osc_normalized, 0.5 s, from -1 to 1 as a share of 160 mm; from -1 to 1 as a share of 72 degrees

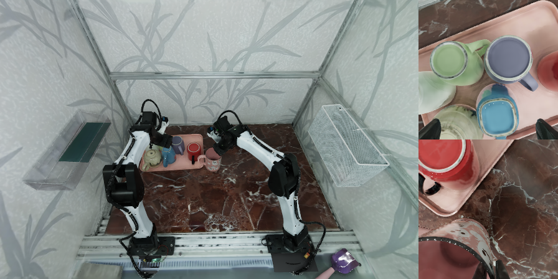R 422 -5 141, 31 26 -91, 65 -76 1, 7. L 469 294 169, 50 -11 -86, -31 -95 -6, 85. Camera -128 51 889, 64 -1 -77, -2 -100 0

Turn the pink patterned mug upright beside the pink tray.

[0.002, -0.001, -0.004, -0.002, 0.000, 0.000, 1.00, -0.005, -0.004, -0.003, -0.001, 0.006, -0.001, -0.75]
